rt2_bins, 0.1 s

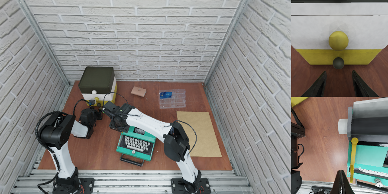R 265 84 137, 20 22 -95, -24 -94 -26, 0. L 460 269 51, 94 -1 -35, -1 -100 0, 53. Camera -124 -56 905, 63 -1 -78, 0 -100 1

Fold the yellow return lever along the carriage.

0 127 125 125 126 126 134 255 134 128 126 128 127 128 112
